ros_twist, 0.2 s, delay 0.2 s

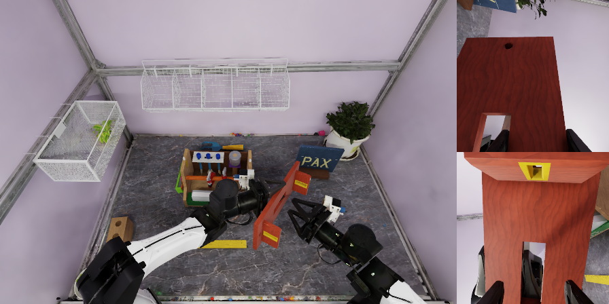R 247 -121 238, 74 66 -6, -11 3 -99, 53. L 288 -81 270, 36 -93 -6, 21 2 98, 45. Camera -60 60 872, 64 1 -77, 0 -100 -2

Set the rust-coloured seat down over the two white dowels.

right_twist: {linear: {x: -0.002, y: -0.001, z: 0.012}, angular: {x: 0.04, y: -0.02, z: -0.03}}
right_gripper: {position: 0.052}
left_twist: {linear: {x: -0.003, y: -0.003, z: 0.000}, angular: {x: 0.00, y: 0.00, z: 0.00}}
left_gripper: {position: 0.030}
